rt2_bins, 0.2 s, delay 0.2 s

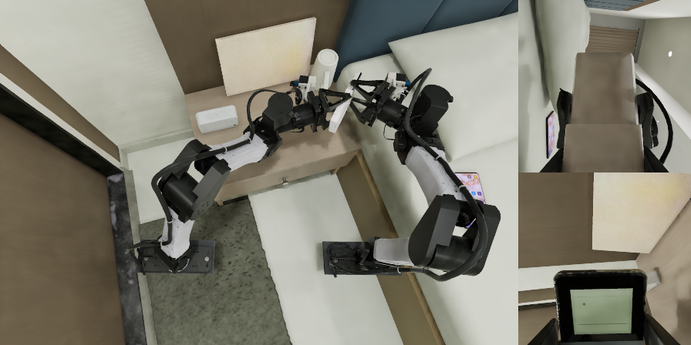R 413 -205 252, 64 76 -14, -7 -11 -99, 62. L 377 -178 250, 27 -96 9, 7 11 99, 55. Camera -28 37 881, 33 0 -95, 1 -100 0

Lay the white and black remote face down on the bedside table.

0 128 128 128 128 129 128 0 128 128 128 128 128 128 217
